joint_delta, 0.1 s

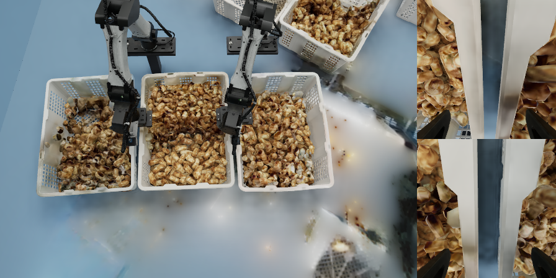R joints -8 111 60 -32 -1 -11, 340 -255 157, 12 -1 -99, 5 -100 1, 93. L joints -16 116 67 -42 -1 -17, 327 121 157, -1 3 -100, 2 -100 -3, 86. Camera 760 9 1292, -31 1 -95, 2 100 1

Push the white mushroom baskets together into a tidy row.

R500505498511489511501 L503506501511513507501
